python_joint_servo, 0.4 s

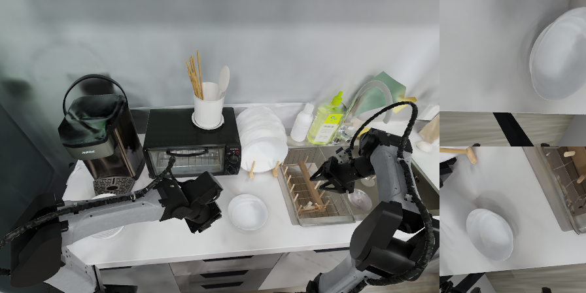R joints -21 95 90 -83 -30 4, 309 -339 210, 21 46 -86, -37 -78 -51, 42. L joints -56 92 67 -38 3 -89, 207 -14 128, 21 -41 -89, 48 -75 46, 39. Camera -113 -20 813, 68 0 -73, 3 -100 3
right.servo_j([-0.369, 1.652, 1.569, -1.456, -0.532, 0.076])
right.gripper.move(0.042)
left.servo_j([-0.981, 1.599, 1.166, -0.667, 0.055, -1.547])
left.gripper.move(0.039)

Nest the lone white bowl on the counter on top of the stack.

right.gripper.move(0.043)
left.servo_j([-0.990, 1.662, 1.193, -0.585, 0.003, -1.568])
left.gripper.move(0.041)
